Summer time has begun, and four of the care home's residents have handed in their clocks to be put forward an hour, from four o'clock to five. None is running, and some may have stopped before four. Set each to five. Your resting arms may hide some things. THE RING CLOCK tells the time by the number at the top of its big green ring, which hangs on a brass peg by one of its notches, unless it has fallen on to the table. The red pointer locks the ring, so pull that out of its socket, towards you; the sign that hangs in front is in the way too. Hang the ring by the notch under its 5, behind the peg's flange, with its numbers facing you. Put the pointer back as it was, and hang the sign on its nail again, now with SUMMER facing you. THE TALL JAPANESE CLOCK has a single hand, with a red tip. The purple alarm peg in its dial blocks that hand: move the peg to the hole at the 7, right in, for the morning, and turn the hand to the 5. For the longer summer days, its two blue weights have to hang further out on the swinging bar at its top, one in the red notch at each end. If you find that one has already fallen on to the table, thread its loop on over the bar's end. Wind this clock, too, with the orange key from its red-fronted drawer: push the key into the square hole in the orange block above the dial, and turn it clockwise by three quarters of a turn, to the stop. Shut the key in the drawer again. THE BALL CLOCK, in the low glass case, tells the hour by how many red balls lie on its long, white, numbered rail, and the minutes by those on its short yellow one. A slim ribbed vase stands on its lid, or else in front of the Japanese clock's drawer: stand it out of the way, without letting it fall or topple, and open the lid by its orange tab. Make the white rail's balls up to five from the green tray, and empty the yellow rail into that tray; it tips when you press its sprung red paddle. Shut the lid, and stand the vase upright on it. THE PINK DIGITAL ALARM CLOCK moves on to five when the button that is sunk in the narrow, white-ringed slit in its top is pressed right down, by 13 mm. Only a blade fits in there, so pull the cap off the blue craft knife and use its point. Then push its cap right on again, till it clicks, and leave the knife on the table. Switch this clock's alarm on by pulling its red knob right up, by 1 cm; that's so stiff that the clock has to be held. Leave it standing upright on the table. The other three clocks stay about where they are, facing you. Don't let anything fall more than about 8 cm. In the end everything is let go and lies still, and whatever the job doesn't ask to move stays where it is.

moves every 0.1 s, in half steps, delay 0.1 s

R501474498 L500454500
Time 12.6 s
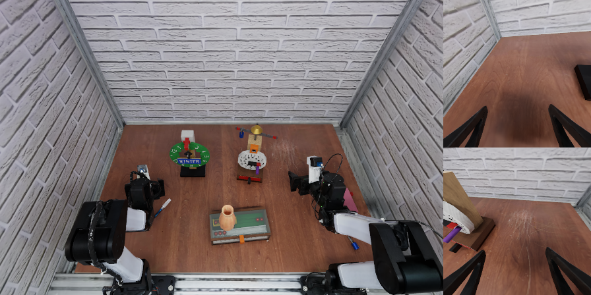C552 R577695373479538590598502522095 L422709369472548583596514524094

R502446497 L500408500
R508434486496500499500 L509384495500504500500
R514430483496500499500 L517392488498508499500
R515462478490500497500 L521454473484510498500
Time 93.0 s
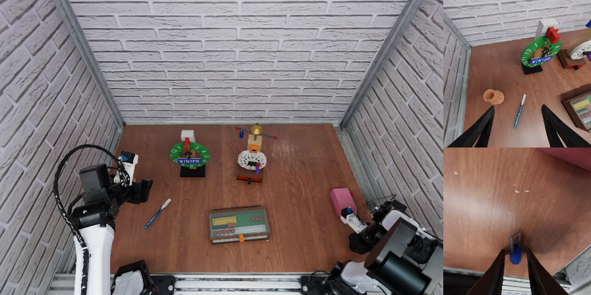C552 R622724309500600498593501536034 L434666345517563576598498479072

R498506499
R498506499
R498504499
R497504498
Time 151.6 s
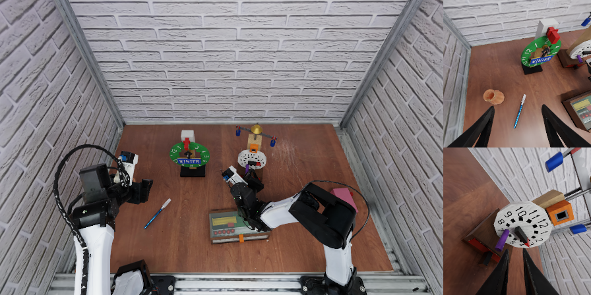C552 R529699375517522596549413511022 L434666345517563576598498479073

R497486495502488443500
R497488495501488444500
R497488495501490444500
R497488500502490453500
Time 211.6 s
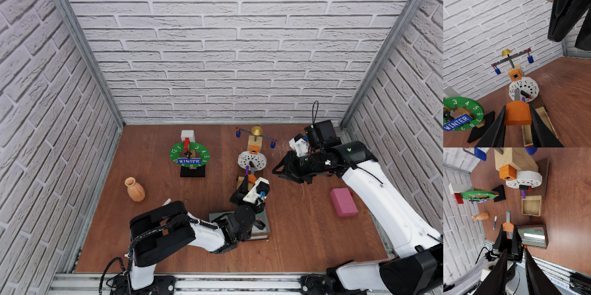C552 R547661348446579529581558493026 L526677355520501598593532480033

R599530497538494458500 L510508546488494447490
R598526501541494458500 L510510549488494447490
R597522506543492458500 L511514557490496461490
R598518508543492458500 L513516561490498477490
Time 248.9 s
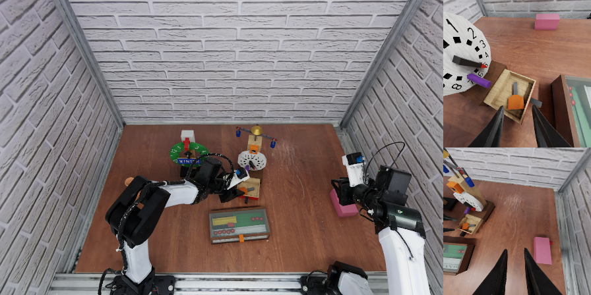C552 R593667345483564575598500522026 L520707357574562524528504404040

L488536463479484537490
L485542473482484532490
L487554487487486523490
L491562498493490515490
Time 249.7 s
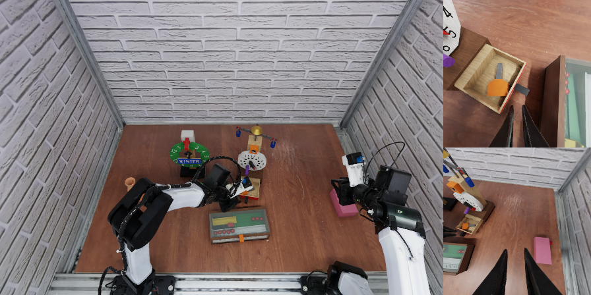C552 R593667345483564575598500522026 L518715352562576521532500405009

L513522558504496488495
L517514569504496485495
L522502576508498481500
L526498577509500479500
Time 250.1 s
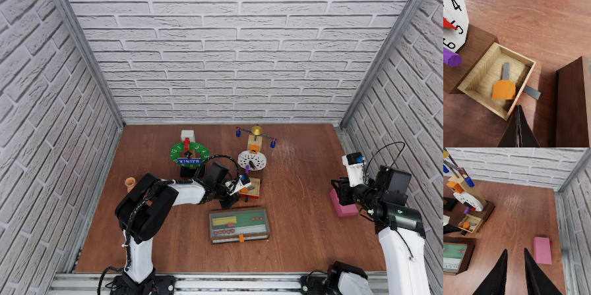C552 R593667345483564575598500522026 L519718359565573523534499406000

L526498574510500477500
L524500567512502479505
L521500555509502482500
L520500549508502483500
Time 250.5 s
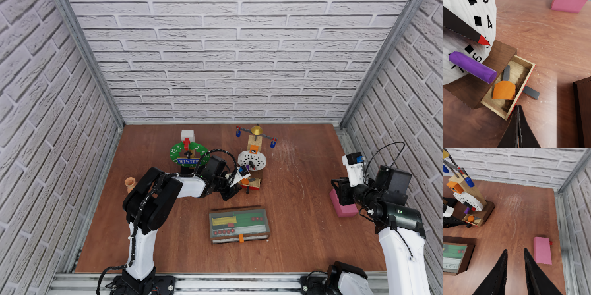C552 R593667345483564575598500522026 L521718368571566525535498406000

L519500543508502486500
L517502539507500488500
L516502535506500489500
L512504533506500489500
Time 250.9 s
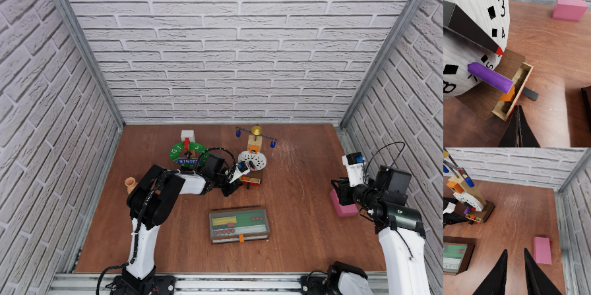C552 R593667345483564575598500522026 L522717372574562526534499406000

L512504533506500489500
L511506534505498491500
L511506531503498492500
L510506526505498494500
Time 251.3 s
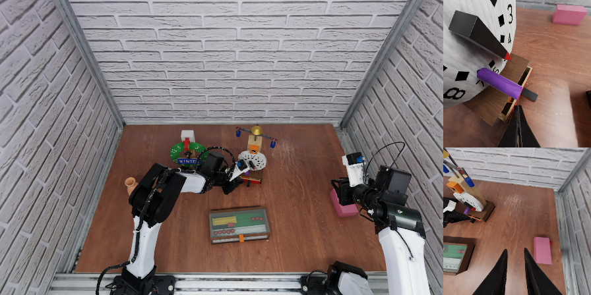C552 R593667345483564575598500522026 L523717375576559526533499406000

L508508519
L506508518
L506512515
L504514514
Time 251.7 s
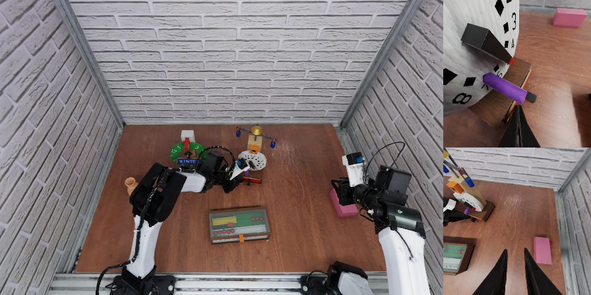C552 R593667345483564575598500522026 L523716376577557527533500406000

L503512512
L501506508
L502500507
L501498506
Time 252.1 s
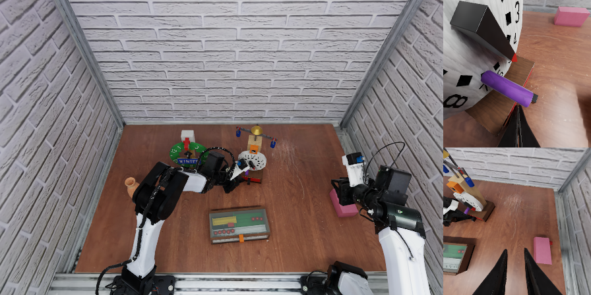C552 R593667345483564575598500522026 L524718376578557527533500406000

L501496506
L501496506
L501496506
L501496506
L501496506
L501496506
L501498506
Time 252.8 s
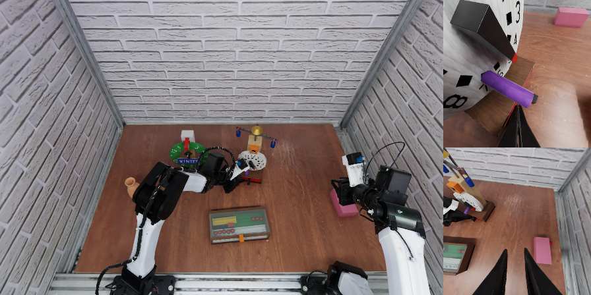C552 R593667345483564575598500522026 L524718376578557527533499406000

L501496506
L495486483
L491476460
L484464452
L480450448
L473432456502502501514
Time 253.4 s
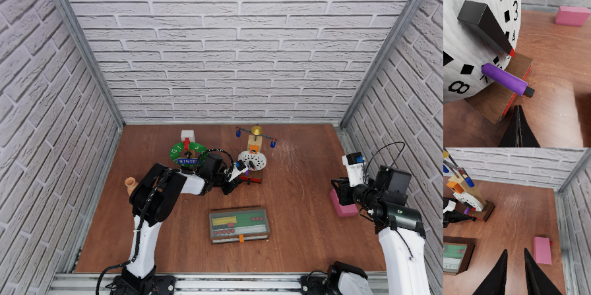C552 R593667345483564575598500522026 L521715374577556530536501407000

L462426455502502504507
L443446455508498516505
L432470457515494527500
L424498461520492536509
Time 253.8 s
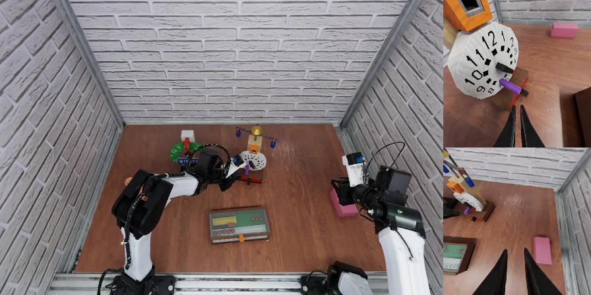C552 R593667345483564575598500522026 L517701373575554538538511408008

L423514465523490541508
L424516468527488544511
L423512472529488544507
L424506473532488543511
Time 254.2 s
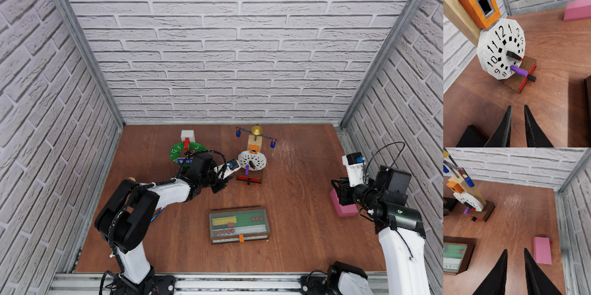C552 R593667345483564575598500522026 L507700371562559552542531415022

L427502476532488543508
L429500477533490542511
L433496478536490541508
L436496478536490541511
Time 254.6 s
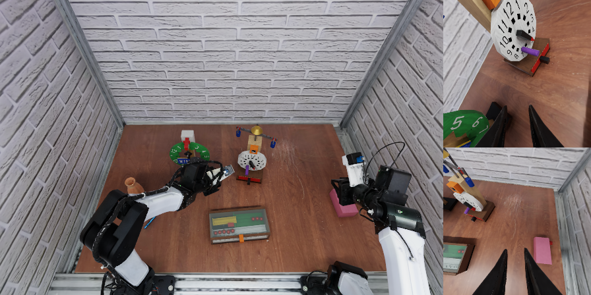C552 R593667345483564575598500522026 L496699371546559567541553426036

L438494479536490541508
L436492480536490541507
L435490482539490541500
L436488480539490541506
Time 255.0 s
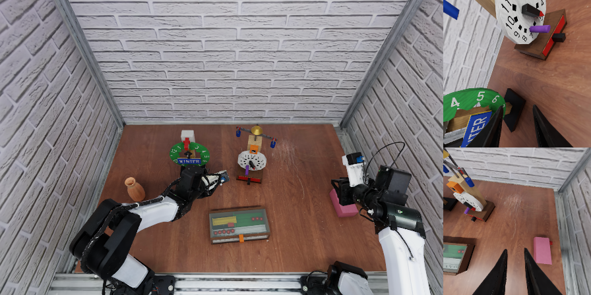C552 R593667345483564575598500522026 L487697370530552580534572440046

L438486482539490541500
L438482482540490539500
L438478485540490539500
L438476485540488539500
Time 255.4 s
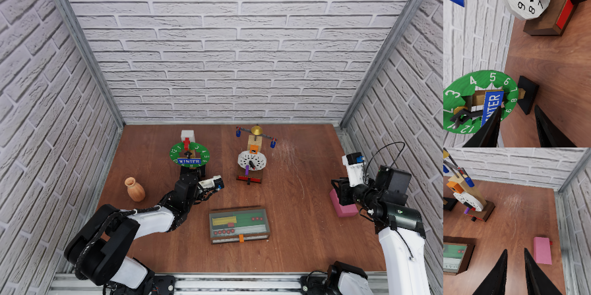C552 R593667345483564575598500522026 L477696369516541590522587456051

L437472486542488538500
L437474486542488538500
L440482486539488538500
L451488487529490531500
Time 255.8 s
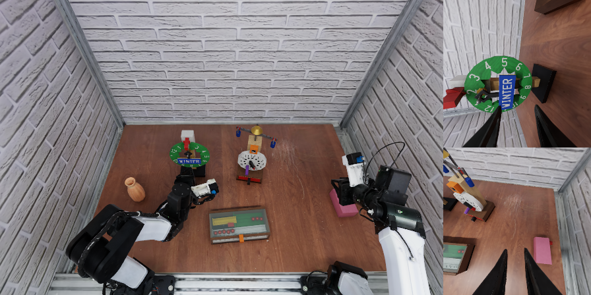C552 R593667345483564575598500522026 L469693368505524597509597476051

L461484492526492525500
L467480494522494520500
L473490492515496517500
L482500494507500513500
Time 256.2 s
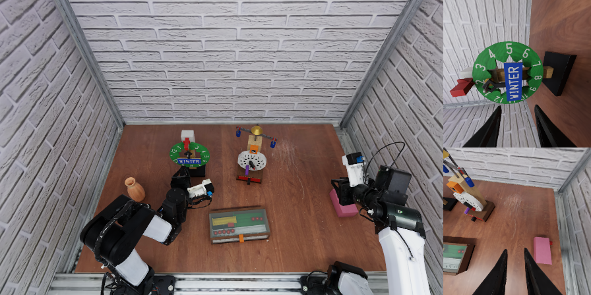C552 R593667345483564575598500522026 L464691370498512599500599488051

L490506497503502510500
L494512501498502509500
L498516503497504508500
L502512507498504506500
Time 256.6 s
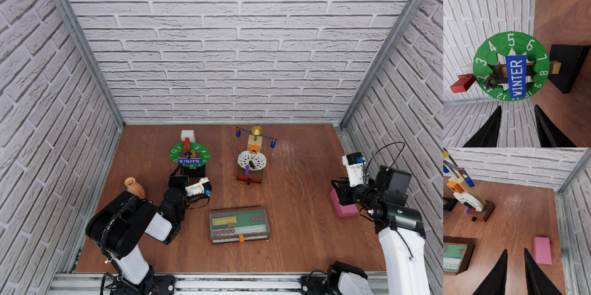C552 R593667345483564575598500522026 L462690372496509600498600491051

L502512504496506505500
L504514498496506505500
L505514494496506505500
L507516491495506506500
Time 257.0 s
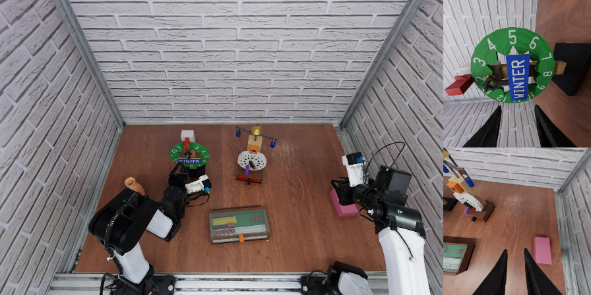C552 R593667345483564575598500522026 L462690374495508600498600492051

L506514489493506505500
L506512489493506505500
L506514489493506505500
L506512489495506503500
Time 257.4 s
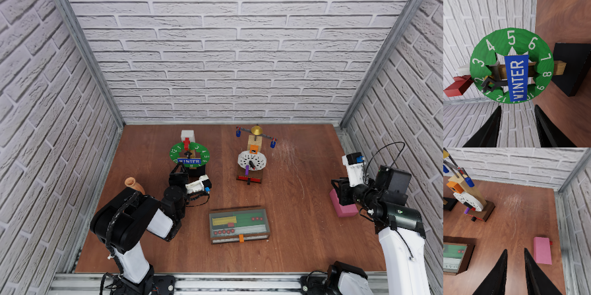C552 R593667345483564575598500522026 L462690374496508600497600492051

L503512490495506503500
L500510490495504503500
L501506493
hold
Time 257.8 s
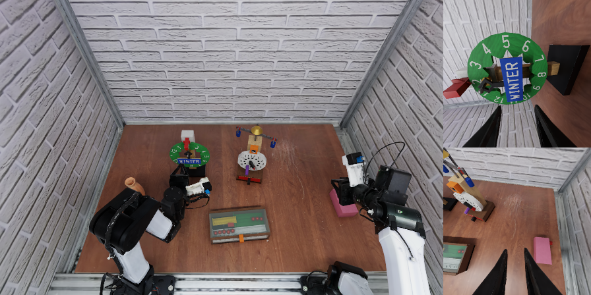C552 R593667345483564575598500522026 L462691373498510599495599490051

hold
hold
hold
hold
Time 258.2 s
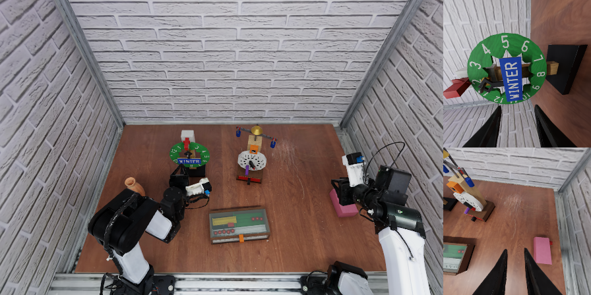C552 R593667345483564575598500522026 L462692372498511599495599489051

hold
L500496516507500495500
L503494528509500492500
L503492538513498490500
L504488537513498490500
L504484531513500490500
L502484527509500492500
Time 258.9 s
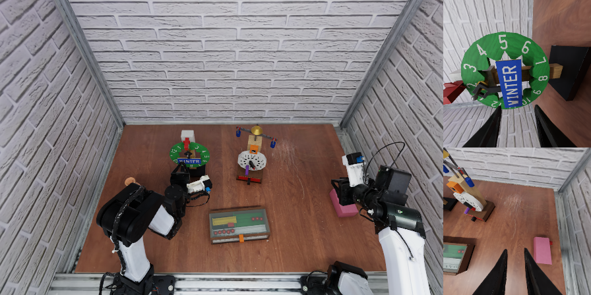C552 R593667345483564575598500522026 L463692377498508600497600492051

L501488528506500492500
L502494530505500494500
L502502527
L503508522
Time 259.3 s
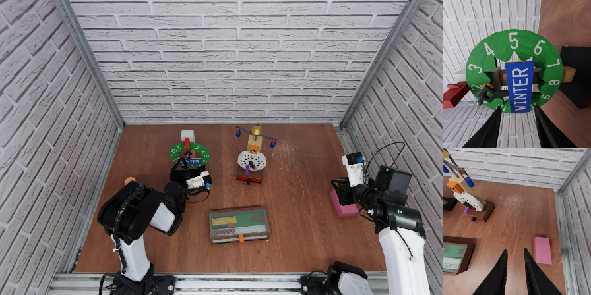C552 R593667345483564575598500522026 L463690380498505600498600495051

L502506520
L502504517
L500506513
L500510510
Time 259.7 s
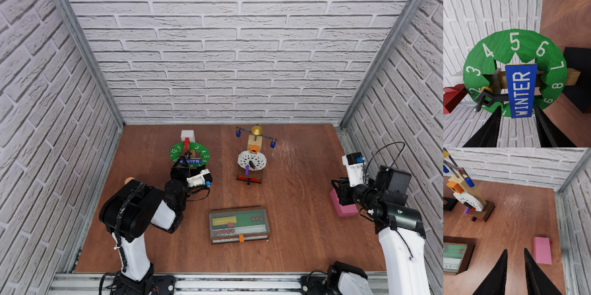C552 R593667345483564575598500522026 L463689381498504600499600496051

L501510508
L501512508498500496495
L501510508498500496495
L501508508500500497492
L501502506500500497492
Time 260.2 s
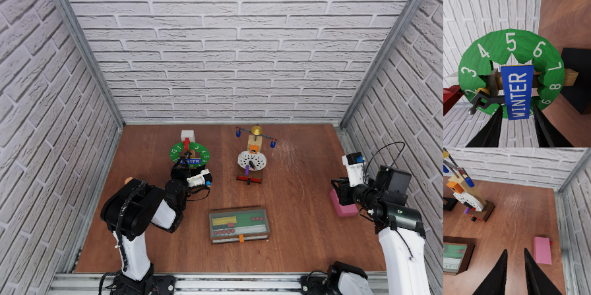C552 R593667345483564575598500522026 L463691382498505600499600495044

L500500503501500498492
L500496500501500498492
L500498500500500500492
L500498500500500500492
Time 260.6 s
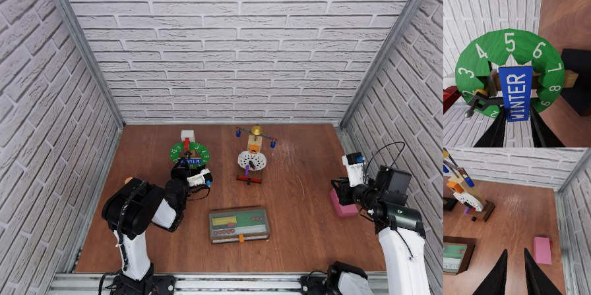C552 R593667345483564575598500522026 L463691382498505600500600495034

L498498499500500500492
L497498500500498500495
L500498500500500500495
L500498500500500500506
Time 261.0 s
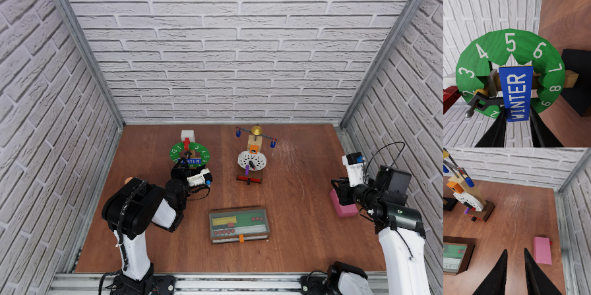C552 R593667345483564575598500522026 L463691382499505600500600495033

hold
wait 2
L500492500
L500488500
L499488494
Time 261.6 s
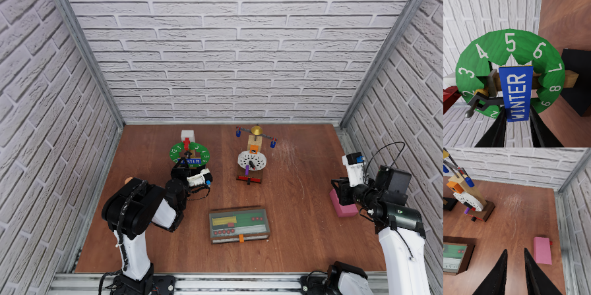C552 R593667345483564575598500522026 L463691382499506600500600494033

L499488489
L499490492
L499494492
L499498492
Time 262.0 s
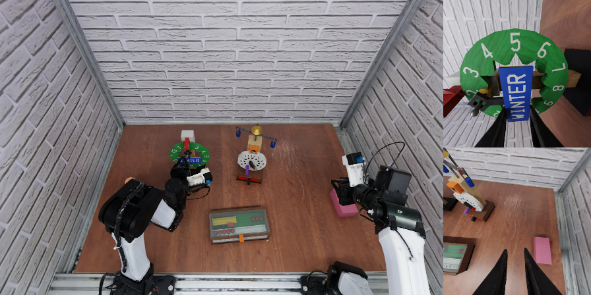C552 R593667345483564575598500522026 L463690382499505600500600495033

L499498492
L499498492
L499498492
L499496492
L499494494
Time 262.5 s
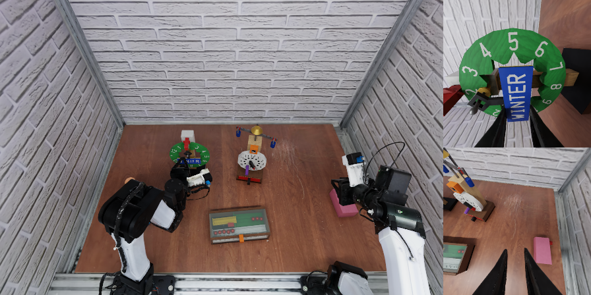C552 R593667345483564575598500522026 L463690381499506600500600494033

L498496499
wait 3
L502500497
L502500494
L502500491
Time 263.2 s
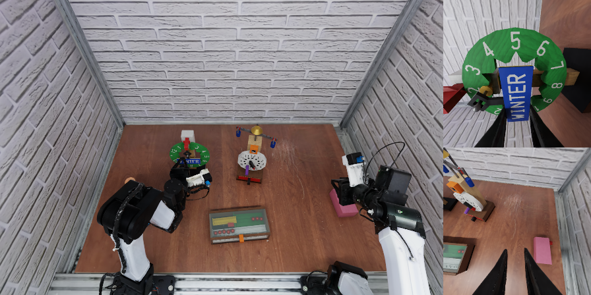C552 R593667345483564575598500522026 L462690381498506600500600494033

L503498490
L504496488
L504494488
L504494488
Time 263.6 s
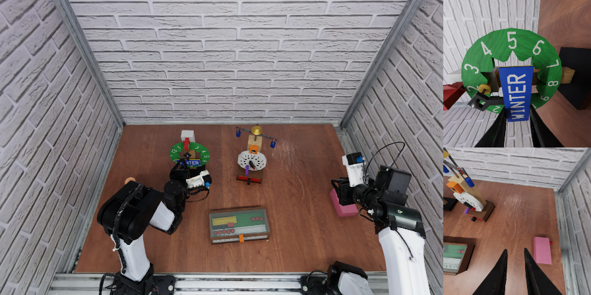C552 R593667345483564575598500522026 L463690379499506600500600494033

L501496488
L501496488
L501496488
L501496488
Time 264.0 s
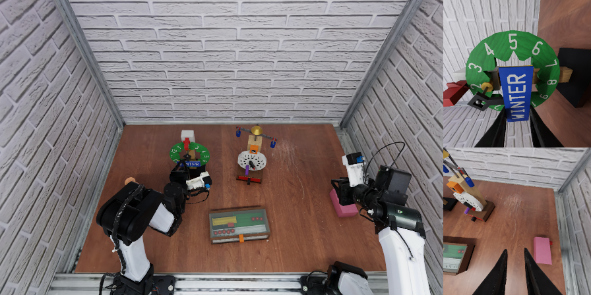C552 R593667345483564575598500522026 L463690378499506600500600494033

L501496488
L503494480
L504492470
L502488456
